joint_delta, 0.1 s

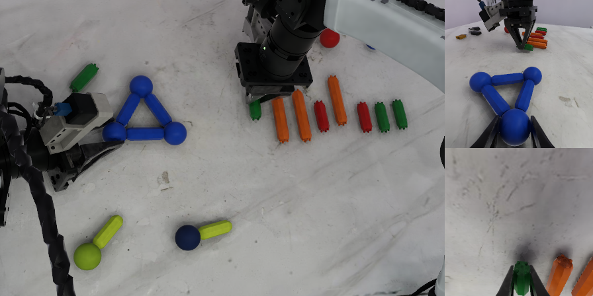R joints 29 128 102 -67 -3 28, 355 -96 20, -10 1 -100, 2 -100 -1, 16. L joints -6 116 21 66 62 25, 293 123 24, 31 -92 -24, -95 -33 2, 33. Camera 3 201 728, 34 -30 -89, -11 -95 27

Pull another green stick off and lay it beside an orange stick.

R500502490478497505484 L503495506491480502467
